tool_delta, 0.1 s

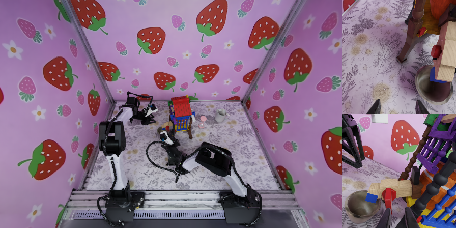R -16 756 470, -13 -1 99, 90 -42 11, 17. L -128 769 593, 70 67 25, 33 1 -94, 41. Camera 882, -1 77 64, 100 1 0

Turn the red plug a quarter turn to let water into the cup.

R488487511504501498499 L500500500500500500499
